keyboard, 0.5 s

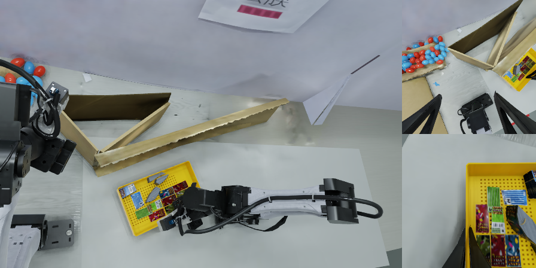R 254 884 36, -50 83 -24, -42 1 91, 3. L -83 630 178, 17 90 41, 93 0 -37, 88. Camera 917, 36 88 32, 93 -38 0

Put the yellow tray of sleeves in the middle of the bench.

R> f7 z32
